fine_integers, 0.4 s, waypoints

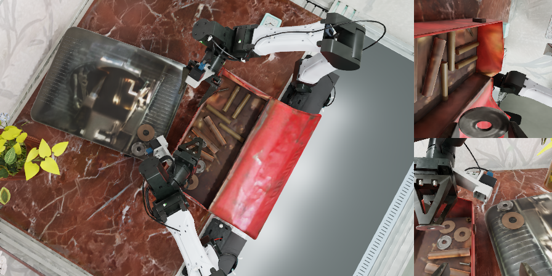R 264 -59 199, 6 95 -31, 100 -7 -1, 62. L 181 45 154, -5 -90 -44, 8 -44 89, 43. Camera 102 123 1292, 6 -10 -99, -86 -51 0
26415,-5926,19853,-15022,-13858,-10775,6179,18138,4546,15380,20290,514,-1014,4269

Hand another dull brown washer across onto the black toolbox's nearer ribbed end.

22685,-4305,23040,-12599,-12364,-11861,6092,20478,3226,21344,16690,-399,-722,3112
